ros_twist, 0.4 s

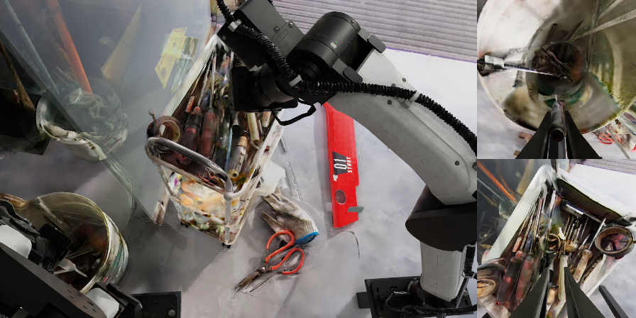R 337 50 555, 44 21 -87, 13 -98 -16, 22. L 123 467 285, 6 15 -99, 82 -57 -4, 20. Camera 0 106 1044, 41 -6 -91, -6 -100 4

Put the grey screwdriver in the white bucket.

right_twist: {linear: {x: 0.000, y: 0.000, z: 0.000}, angular: {x: 0.00, y: 0.00, z: 0.00}}
right_gripper: {position: 0.022}
left_twist: {linear: {x: -0.001, y: -0.001, z: -0.087}, angular: {x: 0.01, y: 0.00, z: 0.01}}
left_gripper: {position: 0.008}
